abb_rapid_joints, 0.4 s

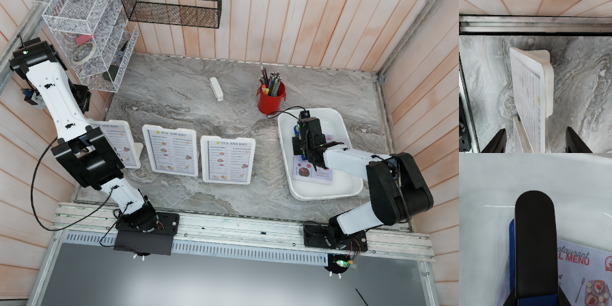R joints 25 86 36 -2 21 6, 339 -212 51, 67 -7 -74, 12 -97 20, 28. L joints 38 94 105 -94 -2 -52, 235 492 253, 7 12 -99, 100 -1 7, 49. Camera -188 38 921, 46 2 -89, 8 -100 2
T_ROB_R: MoveAbsJ [24.9,86.1,35.7,-1.6,20.8,6.1], vmax, fine, tool0;
T_ROB_R: g_MoveTo 27.5;
T_ROB_L: MoveAbsJ [38.1,93.7,105.1,-93.7,-2.2,-52.4], vmax, fine, tool0;
T_ROB_L: g_MoveTo 49.3;

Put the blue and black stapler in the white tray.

T_ROB_R: MoveAbsJ [24.9,87.5,33.1,2.5,19.3,6.0], vmax, fine, tool0;
T_ROB_R: g_MoveTo 0.0;
T_ROB_L: MoveAbsJ [38.0,93.7,105.1,-94.8,-2.2,-52.4], vmax, fine, tool0;
T_ROB_L: g_MoveTo 49.5;
